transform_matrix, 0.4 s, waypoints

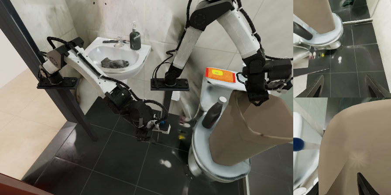R -141 -696 62, -6 -48 -87, -98 17 -3, 49. L -297 -233 5, -14 -64 -75, -94 32 -10, 73. Camera -578 -194 600, 63 1 -77, 2 -100 0
right matrix: -0.163 -0.985 -0.059 -0.141 -0.858 0.171 -0.483 -0.696 0.486 -0.029 -0.873 0.062; gripper: 0.049
left matrix: -0.309 -0.941 -0.138 -0.297 -0.696 0.323 -0.642 -0.233 0.648 -0.102 -0.754 0.005; gripper: 0.073

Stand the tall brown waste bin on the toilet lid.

right matrix: -0.143 -0.985 -0.095 -0.144 -0.863 0.171 -0.476 -0.694 0.485 0.013 -0.874 0.065; gripper: 0.076
left matrix: -0.309 -0.941 -0.138 -0.297 -0.696 0.323 -0.642 -0.233 0.649 -0.102 -0.754 0.005; gripper: 0.074
